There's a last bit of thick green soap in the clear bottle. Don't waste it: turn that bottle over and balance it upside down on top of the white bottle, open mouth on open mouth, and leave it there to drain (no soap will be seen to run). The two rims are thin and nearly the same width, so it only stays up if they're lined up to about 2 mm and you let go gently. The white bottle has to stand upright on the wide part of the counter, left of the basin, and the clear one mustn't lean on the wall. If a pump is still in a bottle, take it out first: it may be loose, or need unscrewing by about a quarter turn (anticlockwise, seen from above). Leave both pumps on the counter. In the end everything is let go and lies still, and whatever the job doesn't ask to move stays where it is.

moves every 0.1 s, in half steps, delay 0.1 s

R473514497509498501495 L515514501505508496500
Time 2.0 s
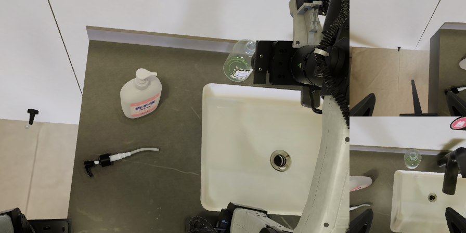C571 R564637325497587548600502504094 L427638318497588547600501504094

R449528493518496502495 L531526504512516491500
R426534489527494503500 L544534505519524489500
R425518493537498501495 L555518510529530487500
R431508504544502503495 L557508517535534485500
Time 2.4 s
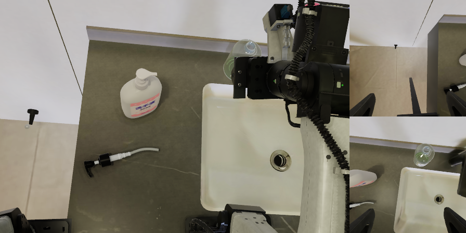C571 R554645322492587549599503511089 L430646317502589545600498500094

R434510511544506503500 L560506523535536485500
R437514515544508505495 L560510525535536485500
R436510517545508507495 L560510523534536483500
R438508516546510509500 L561506520536536482500
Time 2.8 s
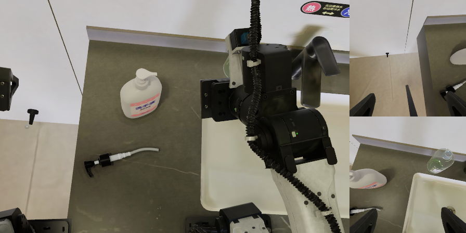C571 R541653319488579561598502518082 L437653317515584552599491486094

R438502516547512511495 L561502520537536484500
R438502516547512511495 L561502520537536484500
R438500516547512513500 L561502520537538484500
R439498518548512514495 L561500520537538484500
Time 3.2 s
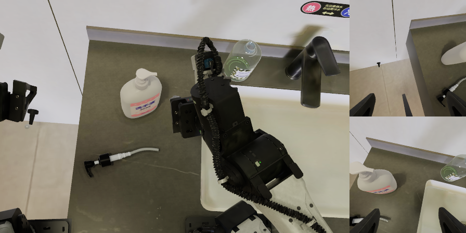C571 R528661317484569571597499523076 L444659318528577557595486473094

R438496516549514516495 L560500518538538482500
R435494515549512516500 L561498516538538482500
R435494515547512519494 L561498514539538484500
R433498516545512518495 L561496514539538484500
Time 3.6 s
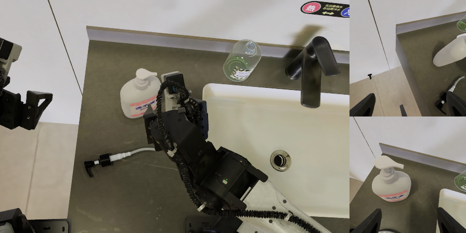C571 R515668315480556580596496527070 L451666319542569559589481459094

R433500514546512520500 L561494514539538484500
R454482515537512519500 L567500514542542480500
R480466516527514520500 L573506514545546477500
R498454518520514520500 L579512512547548476500
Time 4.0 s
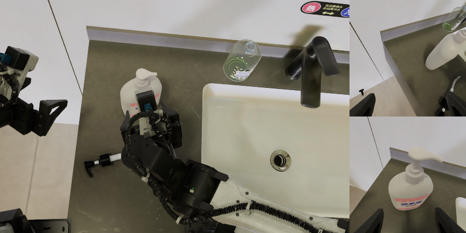C571 R505674315478544587596493527067 L458672320556558559580480444094

R502464512514512514500 L579512513549550476500
R503474508510508511500 L579510513551550475500
R504480505509508507500 L578508514552550474500
R503484503507506506500 L575502513552548474500
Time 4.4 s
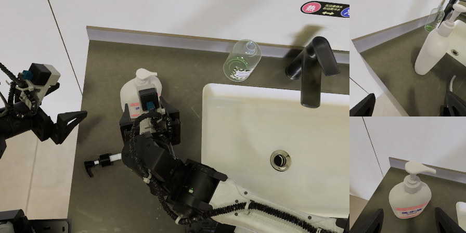C571 R505670317479538590597497524067 L469682321573544553565479427094

R503490501504504505500 L566494512549544476500
R503496501 L557482509547538478500
L539468507539528484500
L534470500535524485500
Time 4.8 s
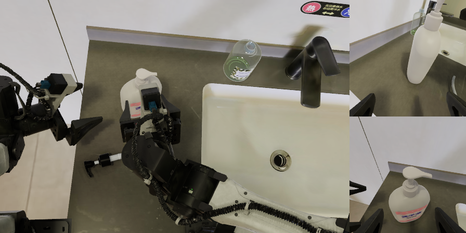C571 R505668317481535592598499521067 L477688322584530544550485415094

L531476497529522487500
L533492492521522488500
L529494492517522489500
L526490490517520489500
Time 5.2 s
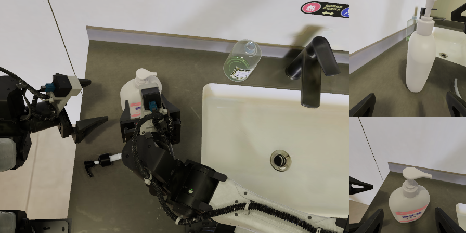C571 R505668317481535592598499521067 L481688323588522541544492410094

L524490489516518490500
L524492489514518491500
L524494489512518491500
L519492489510516492500
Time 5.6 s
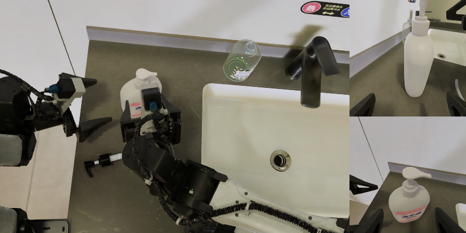C571 R505668317481535592598499521067 L483689324591518537539495408094

L515488488508512493500
L511484490509510495500
L509488488505510496500
L508492486503510497500
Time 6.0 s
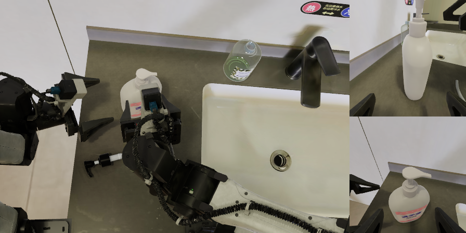C571 R505668317481535592598499521067 L484689324592516536537497407094

L508494486502510495500
L507494489501508497500
L505498492
L502500495
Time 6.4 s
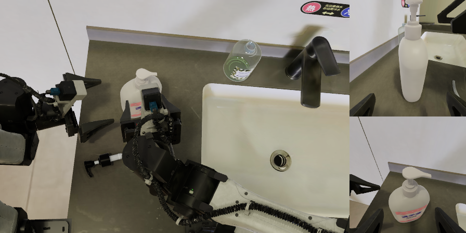C571 R505668317481535592598499521067 L485688323593514533534498406094

hold
hold
hold
hold
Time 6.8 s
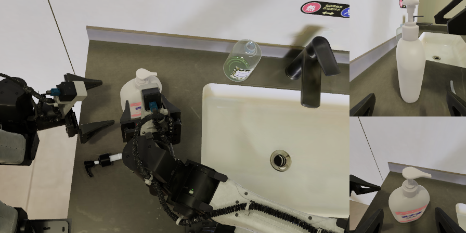C571 R505668317481535592598499521067 L486688322594513532533498405094

R496508525 L527508509
R493512545 L551514517
R490514548 L553514523
R484516550 L542506538504490501500
R477510547502494499500 L531492550511486500500
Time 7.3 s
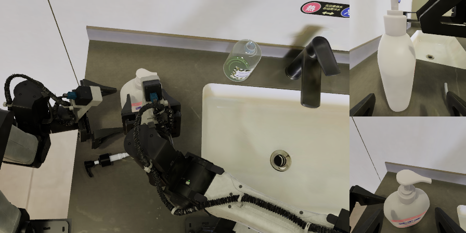C571 R505671322482537591598500520067 L493692320595515526527493404094

R480506544 L527488550510486498500
R480500537504496501500 L522490543510486498500
R480490533507496502500 L517492541508486499500
R483486530507496502500 L511492536508488499500
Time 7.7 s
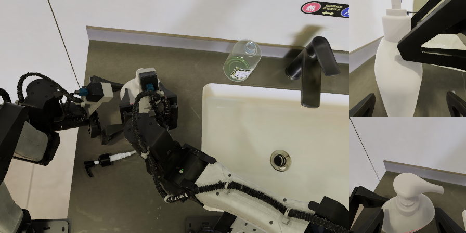C571 R504675327481538590598499521067 L498692322595515527528494404094

R486484526505498502500 L507490536508488499500
R488482519505498502500 L502490533508488499500
R487484517 L500490530508490499500
R489482517 L500490528508490499500
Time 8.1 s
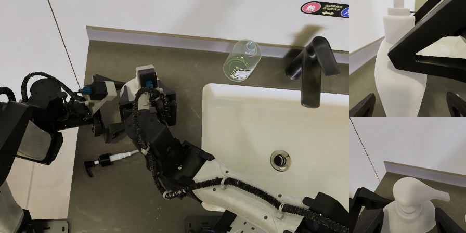C571 R504675328480538590598499522067 L499692323595515528529494405094

R489484517 L500490528508490499500
R489484517504500501460 L500490528508492499460
R490484514505500502460 L500492523506492500460
R493484509505500502460 L501494515504496499460
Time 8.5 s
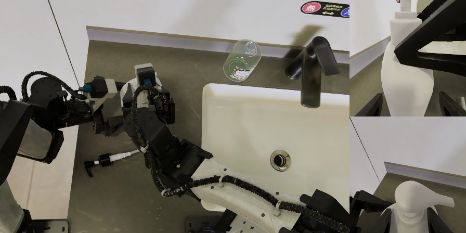C571 R503675329480537591598499522037 L500691326594515531531496405065

R497492503503500501472 L499498504502498499460
R496494501503500501474 L500500500500500500460
R496494501501500502474 L500500500500500500460
R496494501501500502474 L500500500500500500460
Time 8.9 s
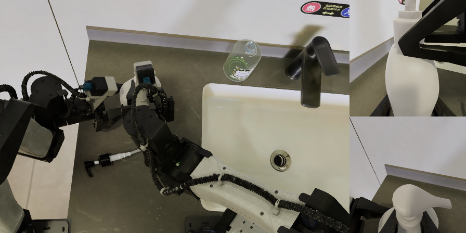C571 R503674330480536591598498522028 L499691327594514532533497406050

R496494501501482502490
R496494499501466502490
R495494498501452502490
R494496489503444503490 L504500492
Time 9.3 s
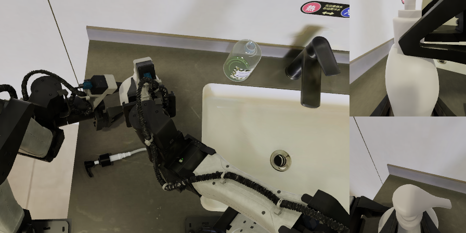C571 R502673331473537589595499530027 L499691328593514535535497407050

R494502485503440501490 L503500490500506500490
R494506483502440499490 L502500489500506500490
R493506481504440499490 L504500488500506500490
R493502481504440501490 L502500489500506500490
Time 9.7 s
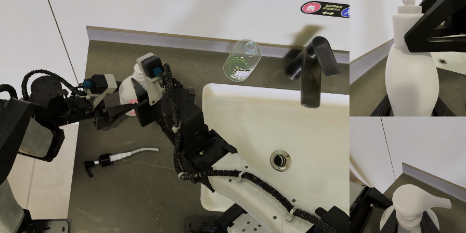C571 R502673332449538577584501555028 L499691328592514535536497407050

R492500479504438501490 L502500489500506500490
R491502480504438501490 L503500490500506500490
R489504483504438499490 L502500493
R490500484502438499490 L502500495
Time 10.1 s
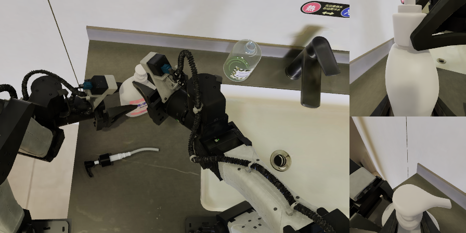C571 R502673331428536560564502576027 L499691328593514534535497406050

R490500484502438499490 L502500495
R491500482502438499490 L502500493
R493500481502438499490 L502500493
R492500479502438499490 L504500492
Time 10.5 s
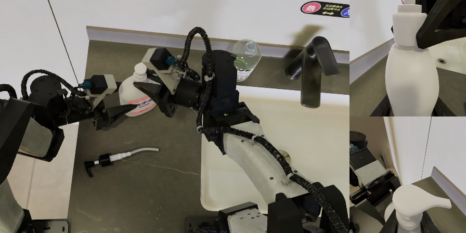C571 R501673331414536536539503592027 L499691328593514534535497406050

R494500479503438501490 L504500492
R496500478503440501490 L504500492
R497498475503440503490 L505500492
R499496475503440503490 L507500491
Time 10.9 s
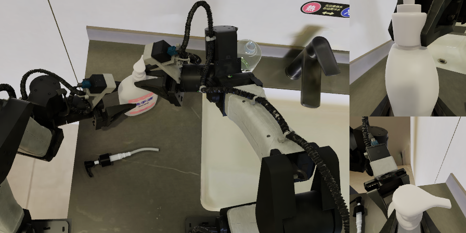C571 R500673331407536509511503599027 L498691328593514535536497407050

R500494472503456503490 L507500489
R502492470501474504490 L508500486503506501490
R504486469502486506490 L509500484503508501490
R503484473493492505490 L510500486502506499490
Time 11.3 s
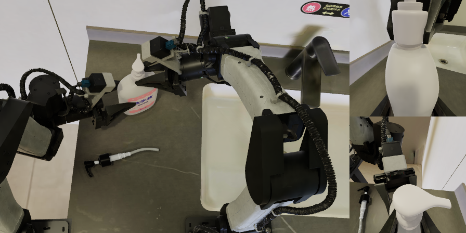C571 R500672331408537493491498600028 L498691329592514535536497407050

R500478477491494505490 L507500489
R499474479489496506490 L505500492
R497478480489498506490 L504500492
R498480482489498506490 L504500492
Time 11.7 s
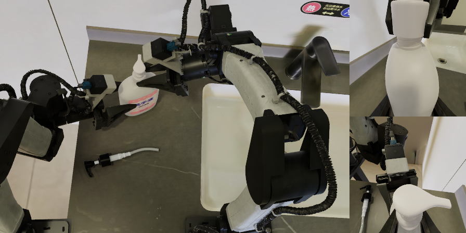C571 R501671330408538491489497599028 L499691328593514534535498406050

R498482484489498506490 L502500495
R496480484492498507490 L503500497
R497482486494498507490
R497484486494498507490
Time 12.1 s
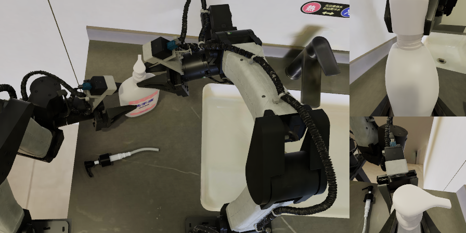C571 R501670330408537490489499599028 L499691327593514534534498406050

R497490486493498505490
R497490486495498504490
R496490489495498504490
R497490491
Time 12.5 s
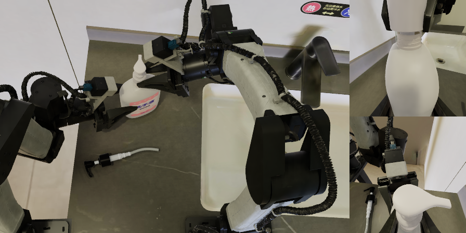C571 R501670329408537490489501599028 L499691327593514533534497406050

R498490494 L498500505
R499492496 L498500507
R499492496 L496500508
R499492498 L496500508
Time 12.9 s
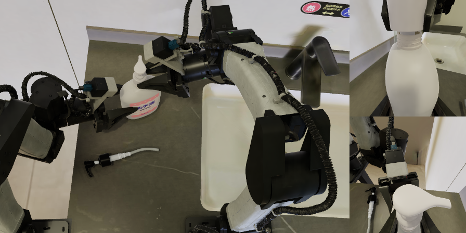C571 R501670328408536489489502599028 L500691326594514532533497406050

R499492498 L496500508
R499492498 L496500508
R497492499 L496500508
R497492499 L496500508
R498494501 L496500508
L496500508
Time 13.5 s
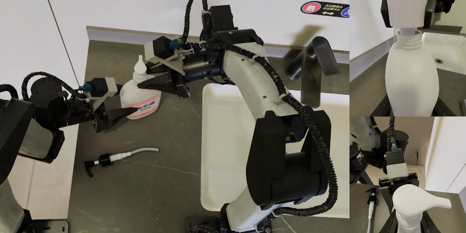C571 R501669328407536489489502599028 L500691326594514532532497405050

L496500508
L496500508
R501482491494500500490 L498500507
R503466484487500498490 L498500507
R503438484487500498490 L498500507
R501420480486500497490 L498500507
R503410480485500495490 L498500505
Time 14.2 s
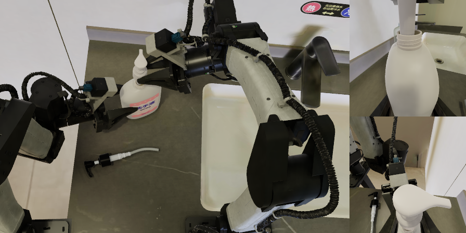C571 R501661329406533489489502599028 L500691326594513532532497405050

R505410479482500492490 L498500505
R506410481482500492490 L498500505
R504410482482500492490 L498500505
R501418497491502493490 L498500505
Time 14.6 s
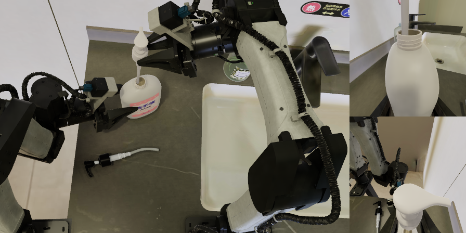C571 R501641329406532490489499599028 L500691326594513532533497406050

R499428515497504492490 L499500503
R502482489490506484490
R503534456477506477490 L497500503
R505566445469506473490 L497500503
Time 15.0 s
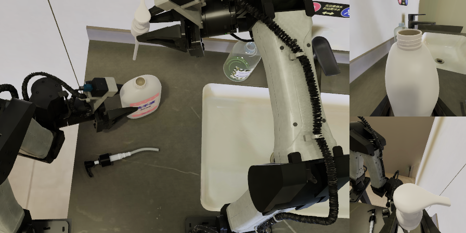C571 R500622328404529493489487599028 L500691326594513532533498406050

R505572432481506465490
R509578431488506455490
R510586441492506454490
R511598449495504446490
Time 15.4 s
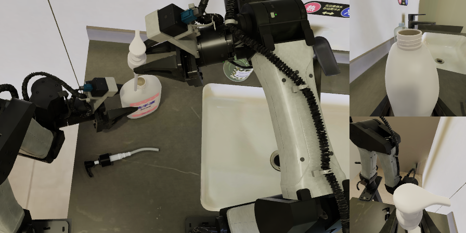C571 R500625314407535490486492599028 L500691326594513532533498406050

R513612455499506439490
R514604474497506446490
R518604474500508442490
R521608475505508438490
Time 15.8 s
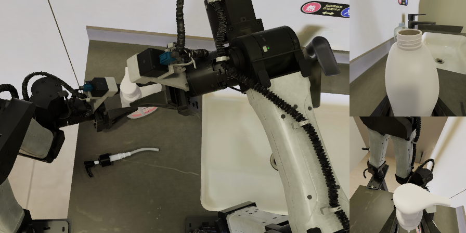C571 R499632304414549488481491598028 L500691326594513532533498406050

R519620463507506431490
R522620466511506430490
R525620476514508429490
R527622486516510428490
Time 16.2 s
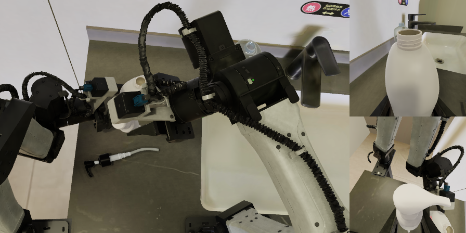C571 R498641293426566487473489596027 L500691327594513532533498406050

R529622492519512429490
R529620498521512430490
R532618505524512432490
R529616511526510431490
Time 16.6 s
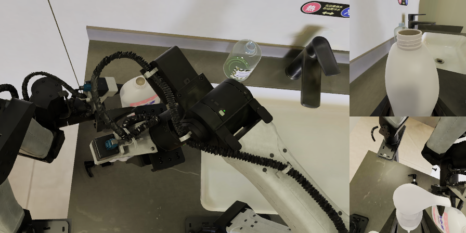C571 R497654285445583487464491593027 L500691327594513532533498406050

R531616516528510432490
R529616521530508431490
R529622528530508431490
R528622530532508431490
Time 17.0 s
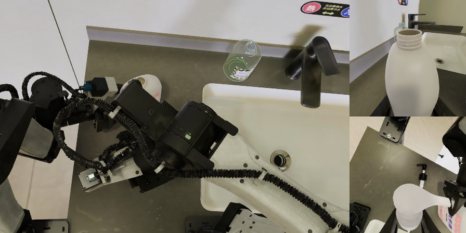C571 R497665280465593492456492590027 L500691327594513532533498406050

R530620529533508433490
R528616530535506434490
R526618529537504438490
R525618527537500439490
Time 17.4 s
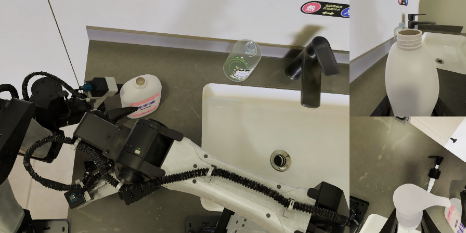C571 R496679277489599497451497587027 L500691327594514532533498406050

R529592532533502452490
R527584533532502460490
R527578533530502466490
R527582528528500466490
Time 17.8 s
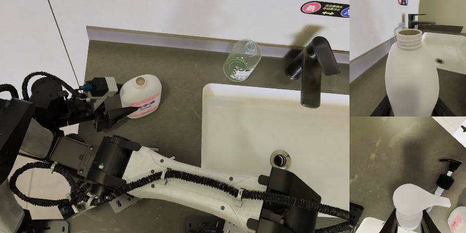C571 R494690276502600503447499585027 L500691327594514532533498406050

R529576528524500468490
R539564530525502470490
R545556530523504470490
R551554528522504468490
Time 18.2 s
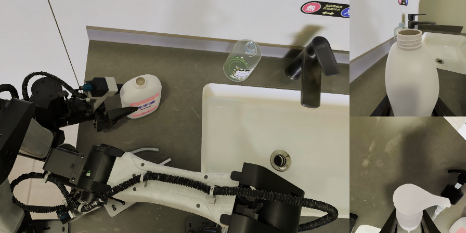C571 R493697276506600504446500584028 L500691327594514532533498406050

R553552528521504469490
R555548527521502469490
R555546527521502469490
R556546526521502469490
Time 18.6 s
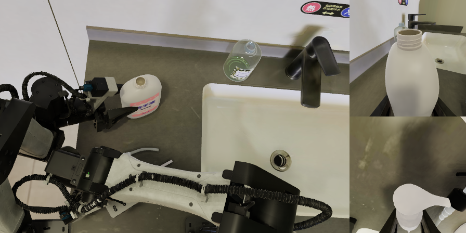C571 R494700275508600504446501584028 L500691327594514532533498406050

R556546526521502469490
R555540527521502469490
R551534528521502471490
R548532527521502471490
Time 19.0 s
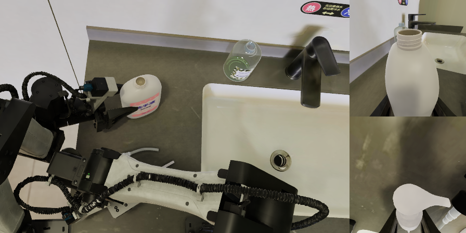C571 R495702275510599504446502584028 L500691327594514532533498406050

R548532527520502473490
R548532527520502473490
R548532525520502473490
R543526525519500476490
R529514521515500484490
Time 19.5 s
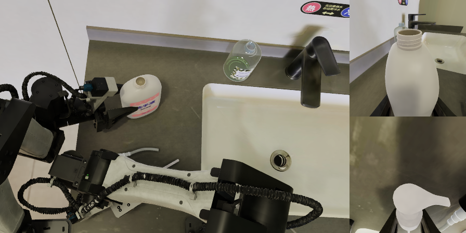C571 R498705276516598507447503585028 L500691327594514532533498406050

R518504519514500491490
R510498516511500494490
R507496512509498495490
R503496509505498496490
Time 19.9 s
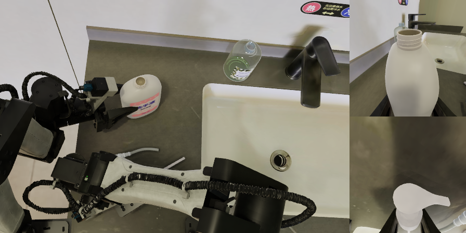C571 R501707278520597511447502585028 L500691327594514532533497406050

R503496503
R501496502
hold
hold
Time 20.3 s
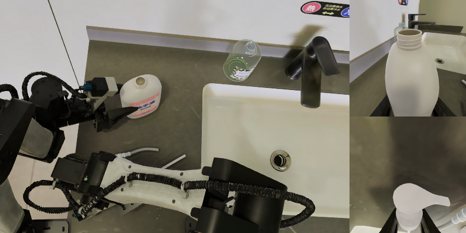C571 R501707279521597513447500585028 L500691327594514532533497406050

hold
hold
hold
hold
hold
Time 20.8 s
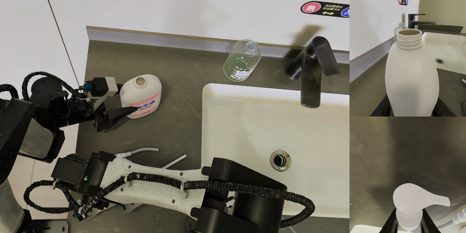C571 R501707279522597513447501585028 L500691327594514532533497406050

hold
hold
hold
hold
R499500498501500502534 L500500500500500500540
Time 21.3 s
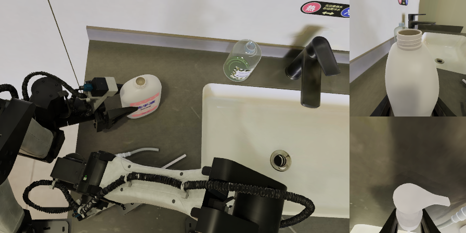C571 R501706279522597513447501585028 L500691327594514532533497406050

R499500498501500502534 L502500499500500500540
R499500498500500500527 L502500499500500500537
L500496500502502499507
hold
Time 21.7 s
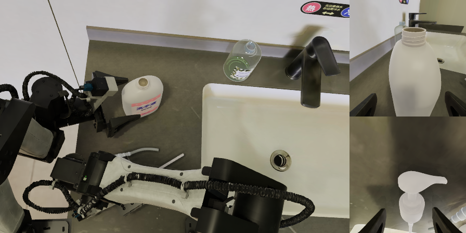C571 R501706279522597513447501585060 L500691327593514533533497406091

L500496500
L502496499
L502496499
R500486500 L485490493
R500470500 L468486488
R507444506501504504500 L447480479
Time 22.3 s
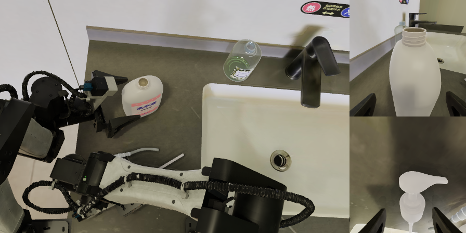C571 R501706279522597513447501585060 L499691327593514533534497406092

R513422512503508508500 L434484465
R518408515503510509500 L434492454494506502500
R535420532508522516500 L459488458489506500500
R554440548511534519500 L482482464483506495500
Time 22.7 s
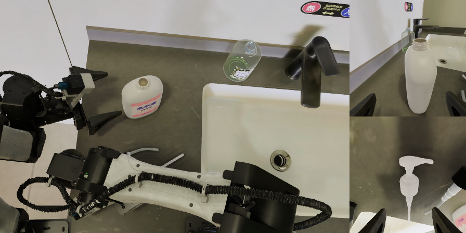C571 R501696279519597514448498585060 L488684326592512537537501407092

R567464556514544520506 L497478469478504491500
R571482555515546522506 L499478473472500489500
R566492552516546522505 L498478477467496486500
R554494559519546527500 L497478480464492483500
